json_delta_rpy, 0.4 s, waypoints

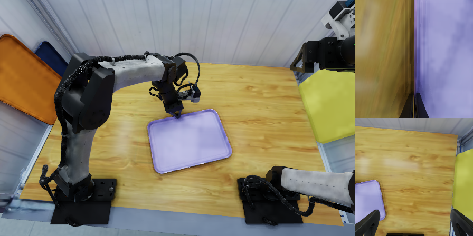R 279 -355 299, 45 1 -89, 1 -100 -1, 94. L 284 -3 17, -26 -29 -92, -92 -22 33, 4. Camera -33 0 615, 45 0 -89, 0 -100 0

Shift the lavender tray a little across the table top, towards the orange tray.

{"right": {"position": {"x": -0.1, "y": 0.0, "z": 0.1}}, "left": {"position": {"x": -2.6, "y": 21.7, "z": 17.5}, "rotation": {"roll": -0.1, "pitch": -0.3, "yaw": 10.3}, "grip": 0.00}}
